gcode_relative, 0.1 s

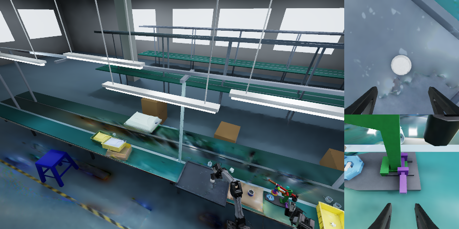R 308 -277 53, 81 -8 -57, -9 -100 0, 37. L 424 471 112, 29 21 -93, 53 -85 -2, 80. Camera -861 589 1754, 80 25 -54, 30 -95 0

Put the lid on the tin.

T1 G91 G1 X0.0 Y0.0 Z0.0 A0.0 B0.0 C0.0 S37.5
T2 G91 G1 X0.0 Y1.2 Z-2.6 A0.0 B0.0 C0.0 S79.2
